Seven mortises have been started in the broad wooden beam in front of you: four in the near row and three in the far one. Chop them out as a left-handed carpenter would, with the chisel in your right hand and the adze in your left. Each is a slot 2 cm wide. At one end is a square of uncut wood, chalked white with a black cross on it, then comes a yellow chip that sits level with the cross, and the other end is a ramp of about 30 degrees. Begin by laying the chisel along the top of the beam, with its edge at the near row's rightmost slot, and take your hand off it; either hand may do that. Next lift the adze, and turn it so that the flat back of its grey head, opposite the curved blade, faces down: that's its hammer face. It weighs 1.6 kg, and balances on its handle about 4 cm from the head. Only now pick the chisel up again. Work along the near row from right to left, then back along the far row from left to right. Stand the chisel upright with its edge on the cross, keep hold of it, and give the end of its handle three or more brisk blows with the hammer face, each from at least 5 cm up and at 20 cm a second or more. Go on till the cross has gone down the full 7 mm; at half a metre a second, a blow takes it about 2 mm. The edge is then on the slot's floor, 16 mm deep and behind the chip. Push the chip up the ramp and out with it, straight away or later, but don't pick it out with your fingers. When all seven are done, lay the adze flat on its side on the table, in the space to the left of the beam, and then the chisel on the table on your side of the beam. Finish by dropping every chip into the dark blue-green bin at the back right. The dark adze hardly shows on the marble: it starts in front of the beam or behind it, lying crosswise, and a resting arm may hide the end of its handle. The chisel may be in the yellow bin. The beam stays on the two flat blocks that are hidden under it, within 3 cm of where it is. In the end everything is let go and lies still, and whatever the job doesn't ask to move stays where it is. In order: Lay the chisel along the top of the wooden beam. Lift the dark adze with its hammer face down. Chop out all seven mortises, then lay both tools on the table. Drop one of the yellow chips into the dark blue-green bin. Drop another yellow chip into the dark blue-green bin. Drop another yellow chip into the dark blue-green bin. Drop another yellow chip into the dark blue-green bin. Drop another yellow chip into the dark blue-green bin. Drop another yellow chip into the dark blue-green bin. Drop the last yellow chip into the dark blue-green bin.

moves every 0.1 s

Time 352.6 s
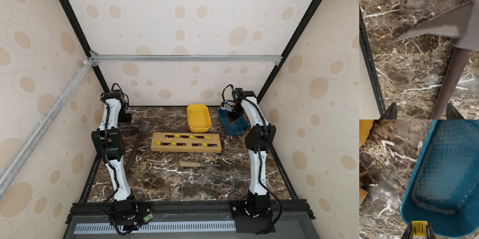C550 R589693405499599512583494556016 L417685386492599507600508497055

R515499513504503500490
R513500510504502500490
R511500511504502500490
R510500511504502500490
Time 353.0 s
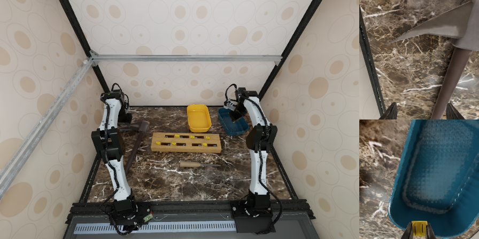C550 R593693407500599514585493553016 L417685386492599507600508497055

R510501511503502500490
R509500512504502500490
R509499511504502500490
R509498509503502500490
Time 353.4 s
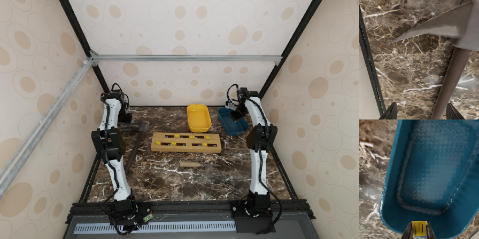C550 R595694408500599515586492551016 L417685386492599507600508497055

R506498509503501500490
R504498508503501500490
R501499503502500500527
R501498503501500500527
